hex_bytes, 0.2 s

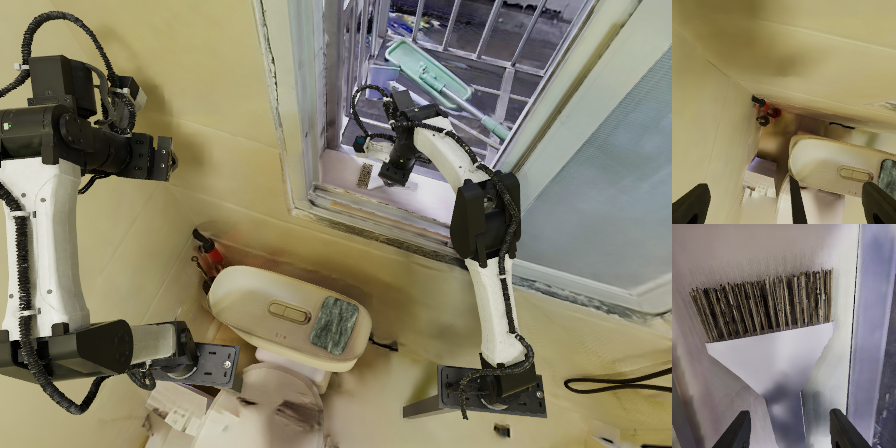R 149 837 566, -10 98 15, 38 -10 92, 48. L -313 561 407, 6 87 50, 99 -1 -11, 94. Camera 869, 1 89 46, 100 -1 0

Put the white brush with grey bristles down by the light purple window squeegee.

7DB7FE85080F7E87E97BE800800800800800800000
